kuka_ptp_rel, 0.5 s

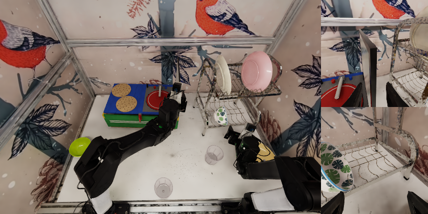R joints -2 86 11 62 18 8, 350 -365 111, 91 -33 -24, -36 -93 -7, 90. L joints -45 104 73 32 -27 1, 448 -27 313, 95 -30 1, -30 -95 -1, 35. Camera -48 61 797, 64 0 -77, -1 -100 -1

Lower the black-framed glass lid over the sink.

L: PTP_REL {A1 0.02, A2 -0.07, A3 -0.10, A4 0.00, A5 0.04, A6 -0.06}
L: GRIP(32.1)
